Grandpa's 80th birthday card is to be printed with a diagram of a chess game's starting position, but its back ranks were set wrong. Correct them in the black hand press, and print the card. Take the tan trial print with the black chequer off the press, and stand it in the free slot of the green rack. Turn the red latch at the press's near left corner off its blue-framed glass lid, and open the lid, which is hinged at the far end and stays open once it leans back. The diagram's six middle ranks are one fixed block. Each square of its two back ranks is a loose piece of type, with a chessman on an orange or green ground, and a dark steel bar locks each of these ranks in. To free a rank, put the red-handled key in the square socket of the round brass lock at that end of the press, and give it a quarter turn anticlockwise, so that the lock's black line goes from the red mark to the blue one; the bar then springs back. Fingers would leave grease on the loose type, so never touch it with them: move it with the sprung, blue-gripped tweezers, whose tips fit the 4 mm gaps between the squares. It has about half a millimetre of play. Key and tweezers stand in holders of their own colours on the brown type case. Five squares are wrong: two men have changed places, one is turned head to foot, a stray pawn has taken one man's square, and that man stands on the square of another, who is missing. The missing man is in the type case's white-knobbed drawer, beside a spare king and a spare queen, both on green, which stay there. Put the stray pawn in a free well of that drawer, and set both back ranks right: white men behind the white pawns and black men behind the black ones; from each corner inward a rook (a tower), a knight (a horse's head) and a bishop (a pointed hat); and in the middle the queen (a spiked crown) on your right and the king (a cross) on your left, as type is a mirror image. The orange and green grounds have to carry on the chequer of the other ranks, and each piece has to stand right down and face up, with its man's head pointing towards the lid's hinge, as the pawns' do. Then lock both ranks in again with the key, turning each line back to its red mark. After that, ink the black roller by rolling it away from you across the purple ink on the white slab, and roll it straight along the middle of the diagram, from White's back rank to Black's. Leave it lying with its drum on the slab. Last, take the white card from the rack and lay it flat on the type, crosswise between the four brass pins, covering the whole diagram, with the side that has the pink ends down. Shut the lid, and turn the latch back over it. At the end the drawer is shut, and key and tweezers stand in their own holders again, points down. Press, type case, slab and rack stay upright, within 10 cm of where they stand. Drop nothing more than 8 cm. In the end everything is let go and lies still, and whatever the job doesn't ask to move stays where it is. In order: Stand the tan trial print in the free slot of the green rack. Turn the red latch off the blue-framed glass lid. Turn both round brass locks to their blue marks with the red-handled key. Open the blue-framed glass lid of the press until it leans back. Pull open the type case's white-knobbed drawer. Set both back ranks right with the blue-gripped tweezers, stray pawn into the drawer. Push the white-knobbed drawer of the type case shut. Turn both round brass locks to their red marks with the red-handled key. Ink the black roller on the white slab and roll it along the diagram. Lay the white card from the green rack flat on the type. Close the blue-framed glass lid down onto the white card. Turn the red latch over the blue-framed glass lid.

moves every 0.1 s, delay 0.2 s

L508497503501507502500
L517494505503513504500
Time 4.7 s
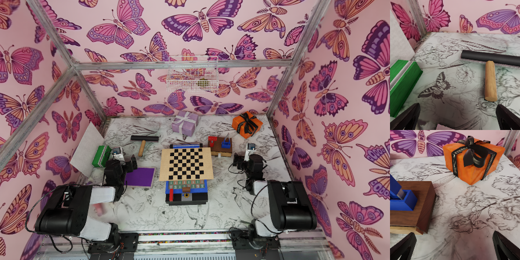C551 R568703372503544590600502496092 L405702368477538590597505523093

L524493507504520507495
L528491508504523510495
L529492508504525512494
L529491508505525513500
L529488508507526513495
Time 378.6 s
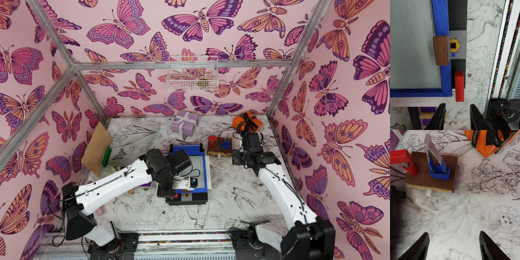C551 R555679355499582557600499504060 L475681312505600502503502400030

L496516499501499505500
L497514500501499505500
L497511500501500504500
L497509500501500504500
L496509500501500504500
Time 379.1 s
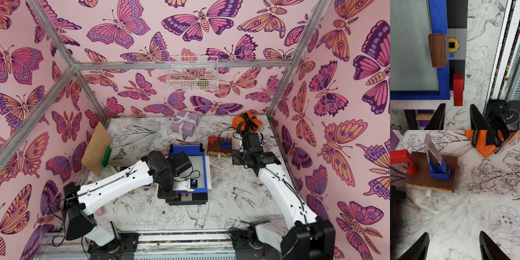C551 R555679355499582557600499504060 L475684312504600502504501400030

L496508500501500504500
L496508500501500505500
L497506500501500504500
L498505500500500503500
L498504500
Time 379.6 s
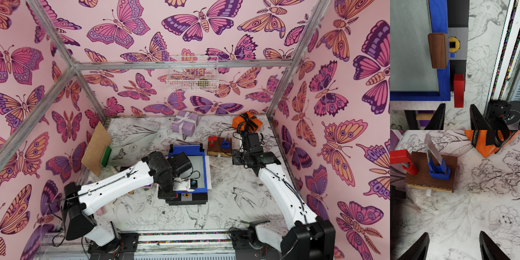C551 R555679355499582557600499504060 L475685312502600502504502400030

L499502500
hold
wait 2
L500505500500500500500
L501510500501499499500
L502512500
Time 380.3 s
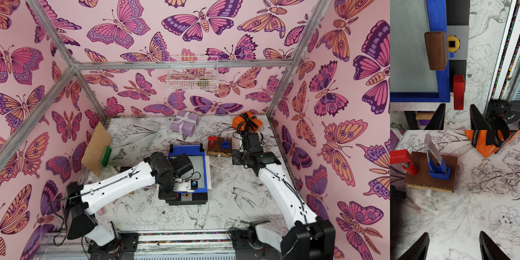C551 R555679355499582557600499504060 L474686312500600502504502400030

L504509501502499498500
L505505502502500497500
L503505501
L501506500501500499500
L500505500
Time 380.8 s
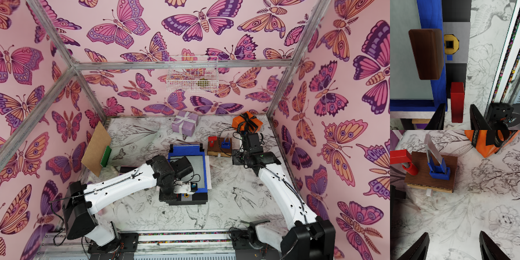C551 R555679355499582557600499504060 L474691311499600502505502400030

hold
L502499501
L502498501
L502498501
L502498501
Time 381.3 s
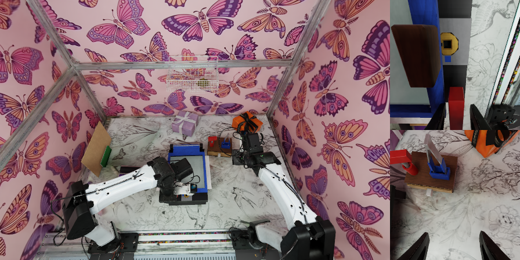C551 R555679355499582557600499504060 L473693311498600501505501400030

L502498501
L502498501
L502498500
L501498500
L501498500
L501498500
L500498500
L499498499
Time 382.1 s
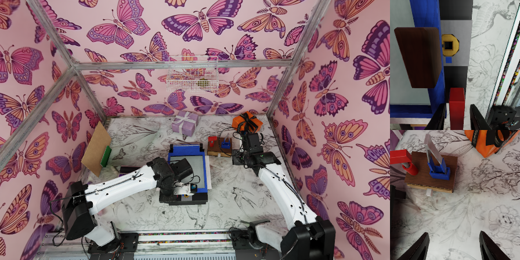C551 R555679355499582557600499504060 L474693311499600503505503400030

L499498499
L499498499
hold
L499499500499500501478
L499499500499500501478
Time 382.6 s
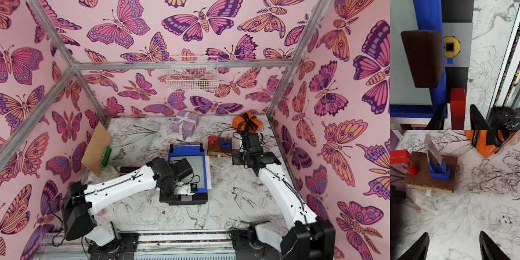C551 R555679355499582557600499504060 L474693312500600503505503400030

L499499500499500501490
L499499500499500500495
L499499500499500500495
L499499500499500500495
L500499499499482500490
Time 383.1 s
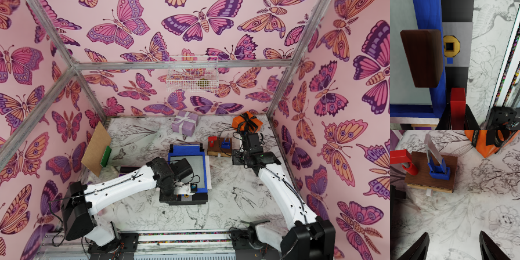C551 R555679355499582557600499504060 L474693312500600503505503400014

L500499499499464500490
L500499499499449500490
L500499499499441500490
L499499500499437500490
L499499500499434500490
L499499500499433500490
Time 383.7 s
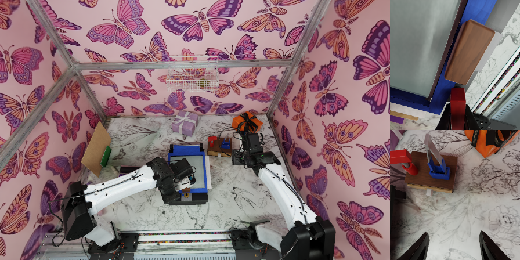C551 R555679355499582557600499504060 L474693311499600502548502412014

L499499500499433500490
L499499501499433500490
L499499500499432500490
L499499500499450500490
L499499500499469500490
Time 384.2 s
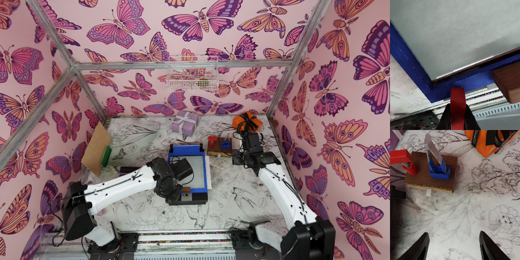C551 R555679355499582557600499504060 L475693311499600501593502463014

L499499500499483500490
L499499500500491501490
L499499500500494501490
L499499500500496501490
L499499500499497500517
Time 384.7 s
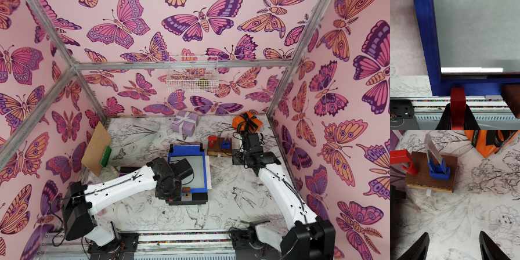C551 R555679355499582557600499504060 L475693311499600501600501503014

L499499500499498500517
L499500500499500500514
L499502501
L500503501
L500503501
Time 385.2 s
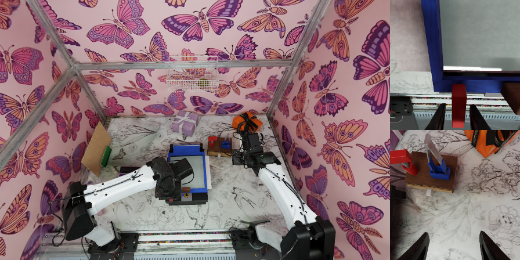C551 R555679355499582557600499504060 L475692310498600499600502506030

L500503501
L500502501
L500502501
L500502501
L500502500
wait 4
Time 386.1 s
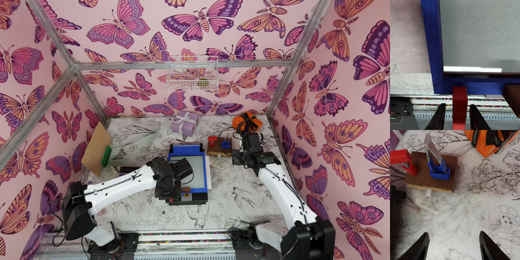C551 R555679355499582557600499504060 L475693311499600499600501506030

L497490499500500502500
L494479499500500503500
L485470501506500503500
L477467504511501502500
L460467503517501503500
L451465503521502503500
L452472500519502503500
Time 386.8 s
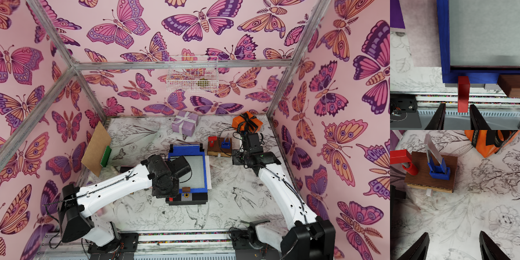C551 R555679355499582557600499504060 L472685311499600505600501505030

L461478500516502503500
L476489502510501504500
L487496503506501504500
L494500504503501504500
L496500503502501503500
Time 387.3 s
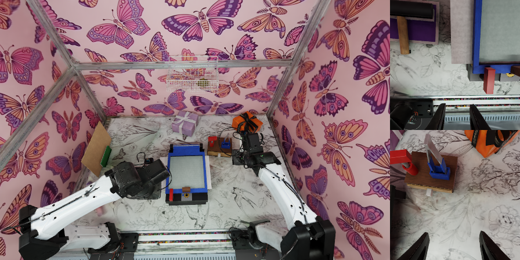C551 R555679355499582557600499504060 L458675310501597523600498504030

L497499503502500503500
L497499503502500503500
L498499502502500502500
hold
hold
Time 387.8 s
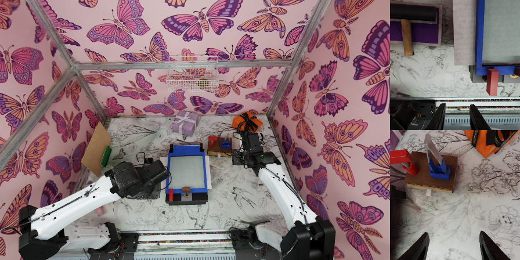C551 R555679355499582557600499504060 L457676311499597524600500503030

hold
hold
hold
hold
hold
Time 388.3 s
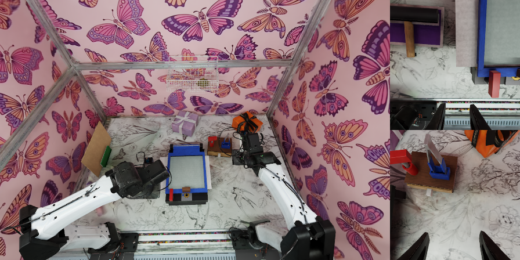C551 R555679355499582557600499504060 L457676311498597525600501503030

hold
hold
hold
hold
hold
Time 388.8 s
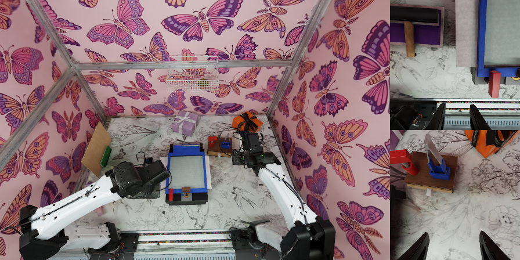C551 R555679355499582557600499504060 L457676311498597525600502503030

hold
hold
hold
hold
hold
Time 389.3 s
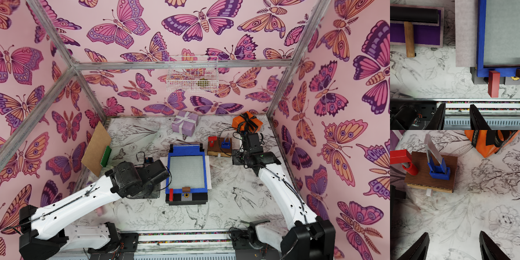C551 R555679355499582557600499504060 L457675311498597526600501503030

done
